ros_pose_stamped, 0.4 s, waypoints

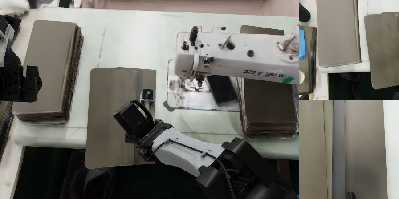R 298 24 19, 50 13 -86, 3 -99 -14, 0. L 274 274 311, 46 0 -89, -1 -100 -1, 91. Camera 15 -14 822, 42 2 -91, 6 -100 0
right_pose: {position: {x: 0.2978, y: 0.0239, z: 0.0192}, orientation: {x: -0.963, y: 0.004, z: -0.259, w: 0.071}}
right_gripper: {position: 0.0000}
left_pose: {position: {x: 0.2743, y: 0.2744, z: 0.3110}, orientation: {x: -0.972, y: 0.006, z: -0.235, w: 0.004}}
left_gripper: {position: 0.0910}

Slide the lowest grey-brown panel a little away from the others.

right_pose: {position: {x: 0.3080, y: 0.0331, z: 0.0367}, orientation: {x: -0.953, y: 0.013, z: -0.288, w: 0.093}}
left_pose: {position: {x: 0.2742, y: 0.2748, z: 0.3112}, orientation: {x: -0.972, y: 0.003, z: -0.235, w: 0.007}}
left_gripper: {position: 0.0919}
